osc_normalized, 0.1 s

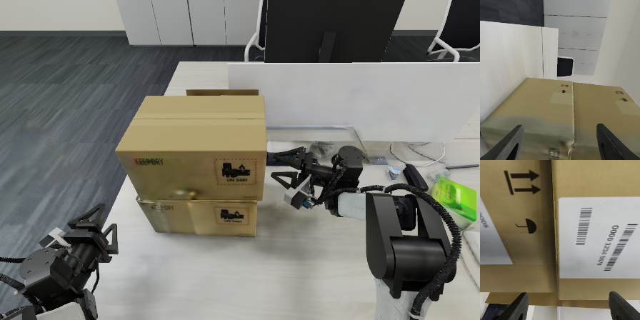R 493 -81 179, 26 97 1, -3 0 100, 75. L 335 344 150, 99 -2 -10, 10 6 99, 74. Camera 4 -4 693, 71 3 -71, 3 -100 -1

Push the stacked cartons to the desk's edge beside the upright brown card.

[0.000, 0.001, -0.002, 0.000, 0.000, 0.000, -0.60, 0.000, 0.000, 0.000, 0.000, 0.000, 0.000, -0.60]
